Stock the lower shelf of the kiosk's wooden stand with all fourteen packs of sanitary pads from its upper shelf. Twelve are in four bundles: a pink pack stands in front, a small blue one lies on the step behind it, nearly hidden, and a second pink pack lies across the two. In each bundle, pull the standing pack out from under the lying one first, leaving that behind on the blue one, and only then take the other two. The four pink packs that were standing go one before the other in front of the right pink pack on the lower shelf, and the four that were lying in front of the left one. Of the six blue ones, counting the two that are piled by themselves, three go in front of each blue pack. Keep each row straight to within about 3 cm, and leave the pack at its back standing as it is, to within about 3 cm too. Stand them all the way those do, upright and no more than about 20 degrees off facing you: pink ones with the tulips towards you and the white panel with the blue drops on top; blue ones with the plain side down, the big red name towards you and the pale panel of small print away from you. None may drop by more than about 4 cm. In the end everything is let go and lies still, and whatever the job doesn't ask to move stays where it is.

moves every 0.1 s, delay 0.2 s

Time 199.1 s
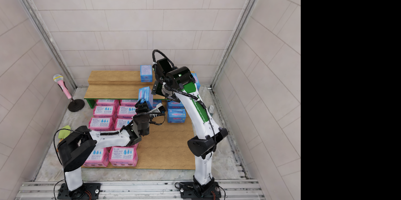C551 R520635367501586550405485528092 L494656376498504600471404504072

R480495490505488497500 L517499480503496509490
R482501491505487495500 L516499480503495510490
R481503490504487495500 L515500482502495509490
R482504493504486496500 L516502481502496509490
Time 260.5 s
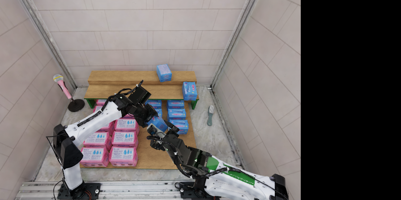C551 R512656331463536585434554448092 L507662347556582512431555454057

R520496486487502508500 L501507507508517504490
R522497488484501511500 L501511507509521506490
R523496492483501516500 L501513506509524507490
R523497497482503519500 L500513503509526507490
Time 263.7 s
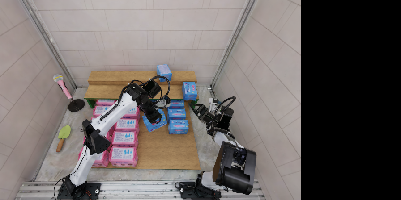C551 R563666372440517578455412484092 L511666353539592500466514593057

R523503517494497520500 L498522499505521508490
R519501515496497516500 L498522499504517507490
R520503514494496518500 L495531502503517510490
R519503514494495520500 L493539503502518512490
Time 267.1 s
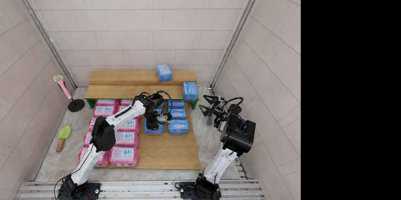C551 R580670388432499573503400502092 L510697358522597498505501600057

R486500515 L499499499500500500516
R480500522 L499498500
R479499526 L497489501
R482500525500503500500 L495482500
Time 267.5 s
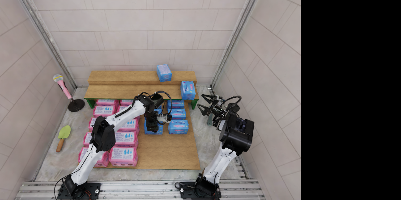C551 R577670390430499571503400503092 L510698358523597498505501600073

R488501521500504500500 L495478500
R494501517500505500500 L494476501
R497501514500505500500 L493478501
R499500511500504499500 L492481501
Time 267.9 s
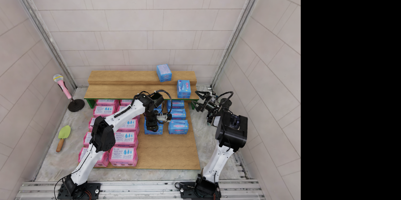C551 R570670396428499570503400502092 L509695357523597498505501600073

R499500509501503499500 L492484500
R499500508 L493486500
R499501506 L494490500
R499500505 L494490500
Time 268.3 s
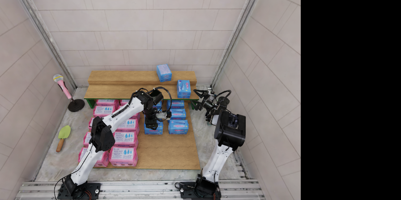C551 R568670399430500571503400503092 L508689358523597498505500600073

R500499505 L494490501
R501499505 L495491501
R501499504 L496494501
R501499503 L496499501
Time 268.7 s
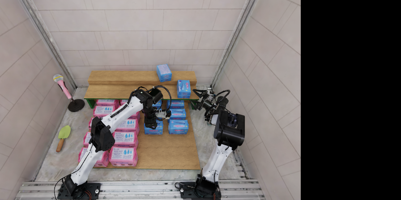C551 R567670400430500571503400503092 L508686358523597498505500600073

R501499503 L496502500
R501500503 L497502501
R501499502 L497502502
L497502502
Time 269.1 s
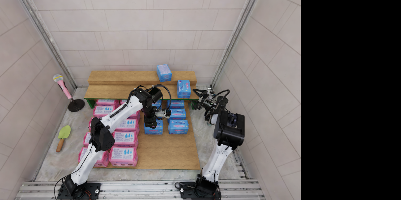C551 R567670401430500572503400503092 L507685357524597498505500600073

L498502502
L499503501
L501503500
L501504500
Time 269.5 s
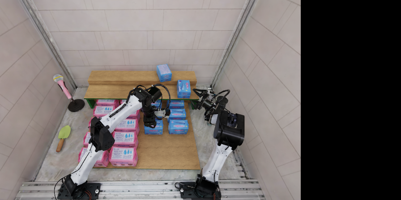C551 R567670401431500572503400502092 L506684358523597498505500600073

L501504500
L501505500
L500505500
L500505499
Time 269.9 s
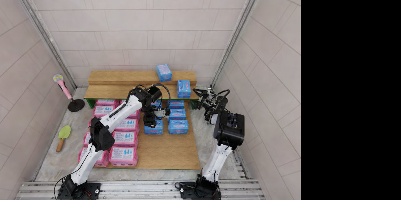C551 R567670401431500572503400502092 L507684358524597499505500600073

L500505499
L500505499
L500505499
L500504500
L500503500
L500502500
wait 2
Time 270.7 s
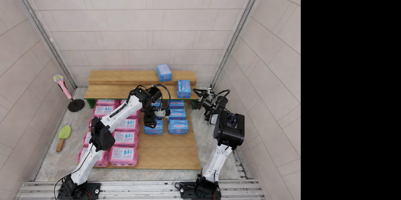C551 R567670401431500572503400502092 L507685358523597498505501600073

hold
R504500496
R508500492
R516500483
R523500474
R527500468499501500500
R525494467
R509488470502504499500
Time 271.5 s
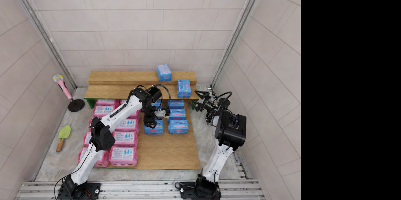C551 R572673398432501573503400504092 L507685358523597498505501600073

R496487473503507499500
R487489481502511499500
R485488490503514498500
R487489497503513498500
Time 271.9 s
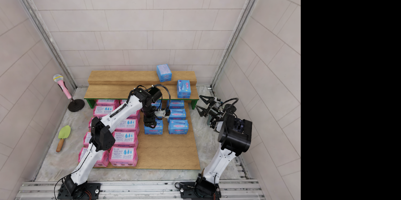C551 R575673389435502576505400506092 L507685358523597498505501600073

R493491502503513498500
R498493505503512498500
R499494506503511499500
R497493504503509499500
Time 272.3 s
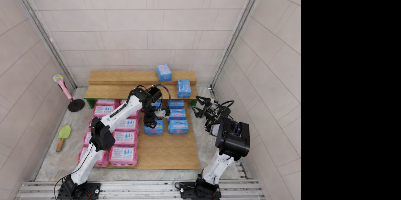C551 R569672388443502582504400505092 L507685358523597498505501600073

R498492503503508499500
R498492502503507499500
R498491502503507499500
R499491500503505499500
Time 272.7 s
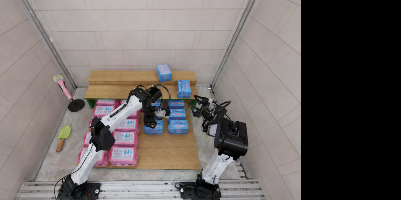C551 R568672390449503586504400505092 L507685358523597498505501600073

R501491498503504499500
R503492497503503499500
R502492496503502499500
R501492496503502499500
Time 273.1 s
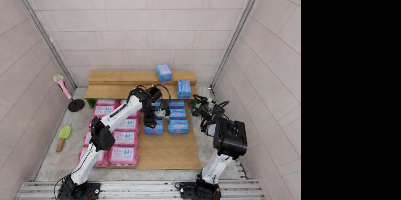C551 R567672392452502588504400505092 L507685358523597498505501600073

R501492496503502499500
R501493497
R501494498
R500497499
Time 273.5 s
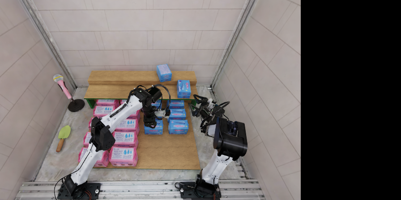C551 R567671391453501588503400503093 L507685358523597498505501600073

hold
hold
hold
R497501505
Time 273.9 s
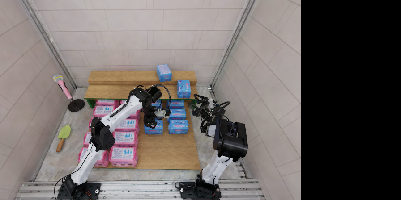C551 R567670391454500589503400502093 L506685358523597498505501600073

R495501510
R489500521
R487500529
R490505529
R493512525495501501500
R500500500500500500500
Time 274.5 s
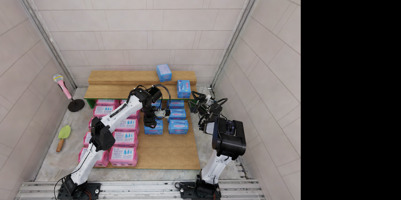C551 R563667395453497588502400498093 L506685358523597498505501600073

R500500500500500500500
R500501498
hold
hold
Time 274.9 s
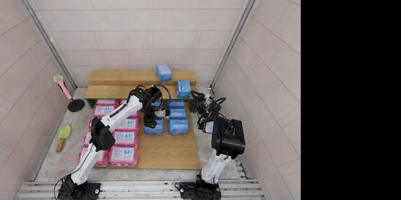C551 R562668396452498588502400499093 L506685358523597498505501600073

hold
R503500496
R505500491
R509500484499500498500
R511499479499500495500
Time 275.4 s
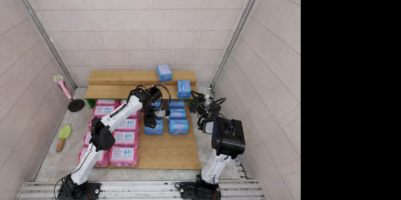C551 R562668395452498588502400499093 L506685358523597498505501600073

R510499479498500490500
R505502480496499486500
R498506485493498481500
R495510489491498478500
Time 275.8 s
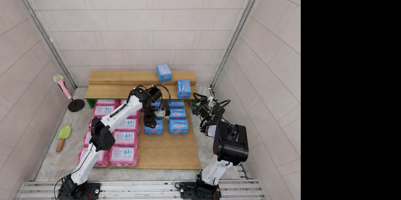C551 R565665389455500589496400498093 L506685358523597498505501600073

R494513494490498476500
R493512499490498475500
R492509503490498474500
R493506503490498473500
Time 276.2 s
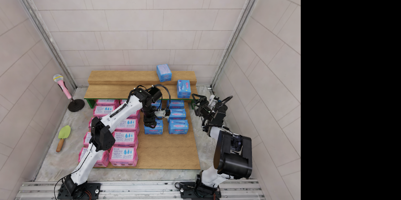C551 R565663385455510589477403499093 L506685358523597498505501600073

R496505502489499473500
R497505501489499473500
R497506500489499473500
R498506499489499473500
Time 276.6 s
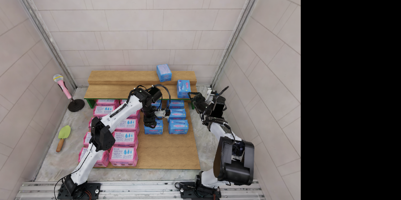C551 R562661387458527587450414503093 L506685358523597498505501600073

R498505499489498473500
R499502498489498472500
R499501498489498472500
R500502498489498473500
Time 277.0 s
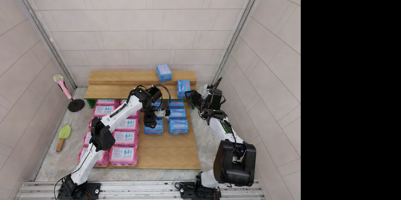C551 R560660388466543584428431506093 L506685358523597498505501600073

R501504498488498473500
R502506499487498473500
R501508501486498473500
R501511502485498473500
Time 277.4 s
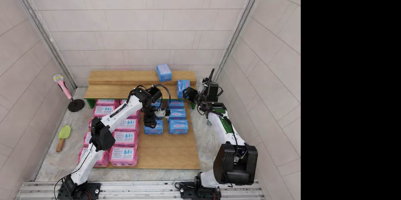C551 R559655389477553581412453506093 L506685358523597498505501600073

R500514503486499474500
R501515504487499477500
R502516502488500483500
R502515503490500487500
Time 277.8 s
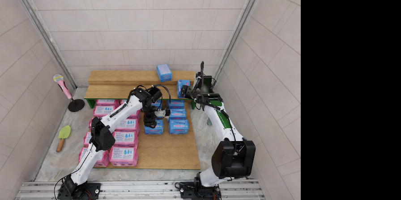C551 R557653390488562578403475505093 L506685358523597498505501600073

R501514504491500490500
R498513505492499491500
R497512505494499494500
R498512504494500495500
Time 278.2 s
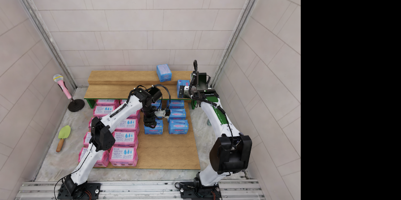C551 R557654391497568573401490505093 L506685358523597498505501600073

R498512504495500496500
R498511504495500497500
R498510503495500498500
R499508502496500499500
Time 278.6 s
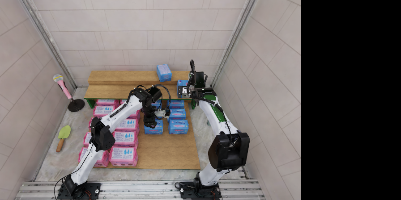C551 R557656393501570572400497504093 L506685358523597498505501600073

R499507502496501500500
R498508502496501500500
R498508502496501500500
R498508501497500500500
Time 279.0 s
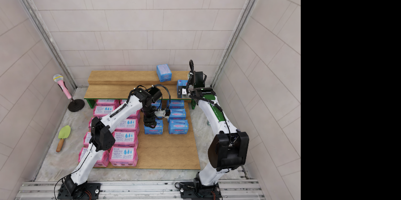C551 R557656393502570571400498504093 L506685358523597498505501600073

R499506500
R500503500
hold
hold
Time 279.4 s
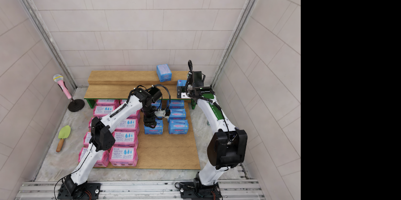C551 R556658393502572569400499504093 L506685358523597498505501600073

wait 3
R499503504
R499506508500501501500
R498515517
R498518523
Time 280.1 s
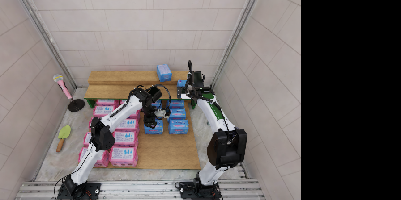C551 R556658393502572569400499504093 L506685358523597498505501600073

R498515522
R499511520
R500504518504501501500
R500501518505501501500
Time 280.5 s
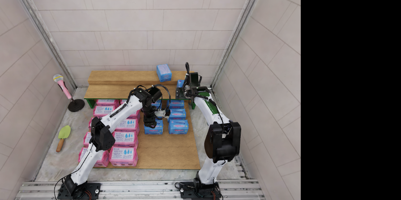C551 R556666398502575566400499504093 L506685358523597498505501600073

R501502516504501501500
R501503514503500501500
R501501511
R502500510503500501500
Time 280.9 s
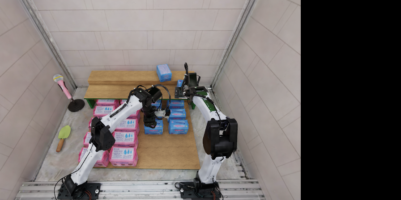C551 R555669402502574567400499505093 L506685358523597498505501600073

R502500510503500501500
R502501511
R502502510
R502500508
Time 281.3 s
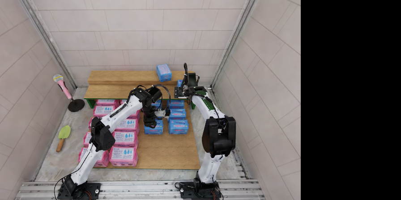C551 R555671404502574567400499504093 L506685358523597498505501600073

R502498506
R501496505
R501496505
R501497504
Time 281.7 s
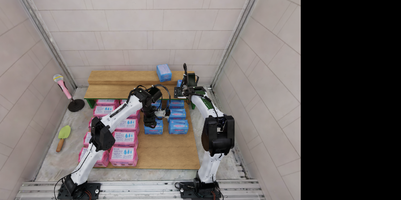C551 R555672405502574567400499504093 L506685358523597498505501600073

R502497504
R502498503
R502499502
hold
hold
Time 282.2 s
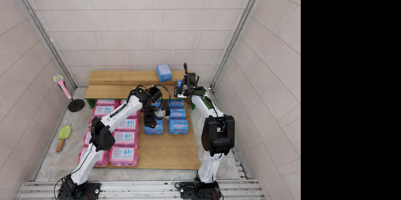C551 R555671406502573569400498505093 L506685358523597498505501600073

hold
hold
R500501500500500500460 L500500500500500500519
R500501500500500500460 L500500500500500500519
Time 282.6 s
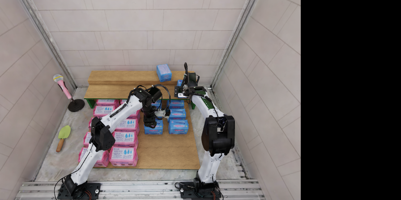C551 R555671406502572569400498505093 L506685358523597498505501600073

R500501499499500500460 L500500500500500500510
R500501499499501499460
R500501499500501499460
hold
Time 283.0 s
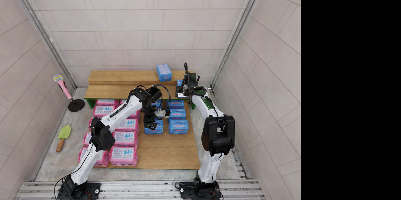C551 R555671406502572569400498505077 L506685358523597498505501600092

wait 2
R501500499
R501498499
R501489498
R501480497
R501468495501499499490
R501458494503497498490
R500457489505492496490
R498457484508487493490
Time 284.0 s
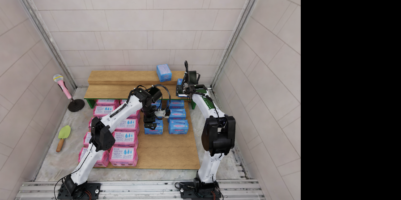C551 R556667406502573569400498505077 L506685358523597498505501600092

R491457479511482490490
R486458476513479489490
R479466476514476488490 L495499500
R474473478514474487490 L491497500499500500500
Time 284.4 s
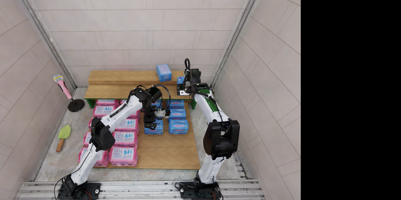C551 R555660402500570571400505494077 L506685358523597498505501600092

R467480478514473487490 L481493500497500500500
R462482479515472487490 L473485502497500499500
R462481479516472488490 L466482500496501499500
R464478479517473488490 L464481496495502498500
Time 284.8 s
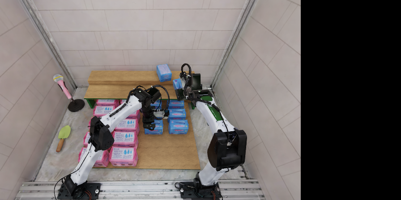C551 R550658395492566575405518473077 L503686358521598497504503600092

R465476479518473488490 L466482491494503497500
R465476479519473488490 L467484488493503497500
R464477479519473489490 L468483487493502496500
R465478478519473489490 L469483486493502495500
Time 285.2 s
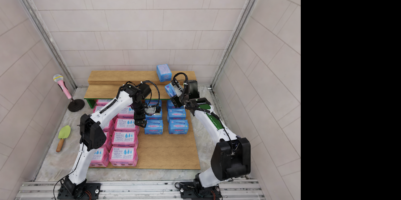C551 R542659389482562576416531455077 L493682359521598495503505600092

R465479478519473489490 L470480486494501494500
R465479476519473489490 L472477486494500493500
R464480475519473489490 L476473488495499491500
R464482474518473489490 L480470488496497490500
